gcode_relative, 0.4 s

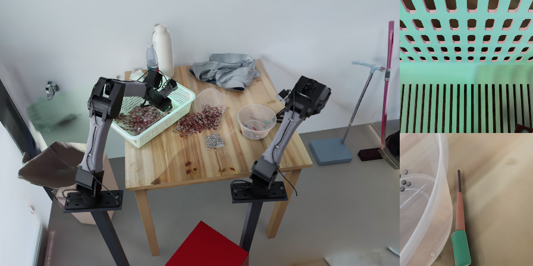R 363 -457 40, 31 74 -60, 79 -55 -26, 31. L 485 32 29, 41 -44 -80, -73 -68 0, 20. Camera -654 -44 1064, 68 -4 -73, -6 -100 0

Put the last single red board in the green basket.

T1 G91 G1 X0.0 Y0.0 Z0.0 A0.0 B0.0 C0.0 S30.8
T2 G91 G1 X1.8 Y-1.5 Z1.6 A-0.4 B-0.4 C-0.2 S19.2
